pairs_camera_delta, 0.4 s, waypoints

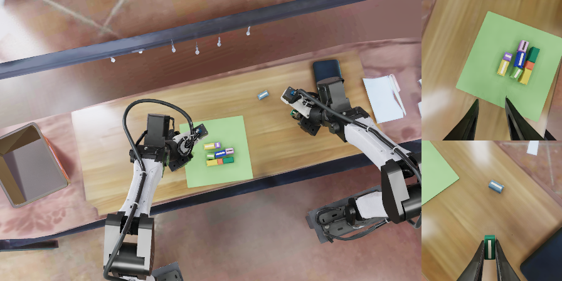R 251 -77 1301, -43 -10 90, 52 -84 15, 15. L -69 21 1284, 42 -7 91, 50 85 -17, 40. Camera 1304, 0 -21 -98

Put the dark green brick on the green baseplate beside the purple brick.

R: position x=-124 y=+36 z=-19 rotation rx=-0.2 ry=-6.0 rz=-24.6 grip=-7 | L: position x=-119 y=+26 z=-18 rotation rx=+0.4 ry=-8.4 rz=-43.2 grip=+1
